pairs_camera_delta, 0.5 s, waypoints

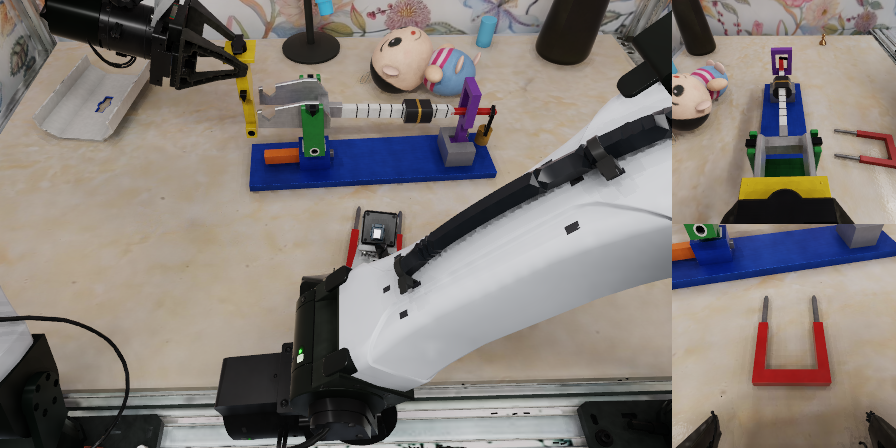R 38 70 504, 12 -34 93, 99 11 -9, 87. L -118 -198 547, 94 17 30, 6 78 -63, 43. Camera 481, -1 -63 -77

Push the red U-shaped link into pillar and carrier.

R: grip=-1 | L: position x=+24 y=+5 z=+7 rotation rx=+0.0 ry=+0.1 rz=-0.7 grip=-15
